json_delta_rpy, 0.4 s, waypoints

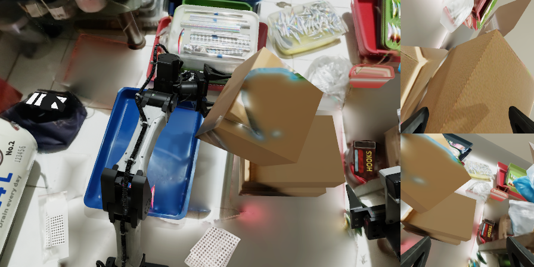R 255 -280 432, 89 11 -45, 28 -90 33, 90. L 529 31 272, 27 -93 -23, 51 -6 86, 94. Camera 94 41 950, 39 5 -92, 14 -99 0

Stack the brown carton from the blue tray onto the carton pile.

{"right": {"position": {"x": 1.2, "y": -10.7, "z": -3.7}, "rotation": {"roll": -1.2, "pitch": 1.1, "yaw": -3.0}, "grip": 0.96}, "left": {"position": {"x": -0.8, "y": 1.2, "z": 3.3}, "rotation": {"roll": 0.4, "pitch": -0.1, "yaw": 0.5}}}
